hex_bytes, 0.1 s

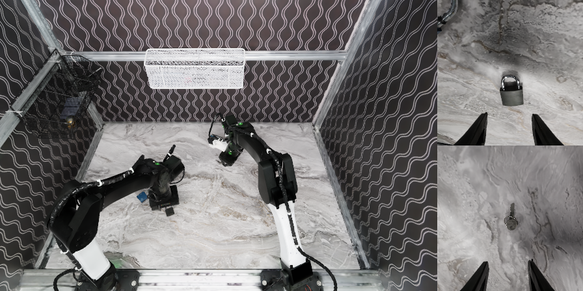R 37 835 588, -19 97 15, 55 -2 83, 43. L -202 835 373, -2 100 -3, 97 3 26, 51. Camera 892, 0 78 63, 100 0 0

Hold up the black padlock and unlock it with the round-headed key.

81380583B8008008008647FF7FB8388018027F574B
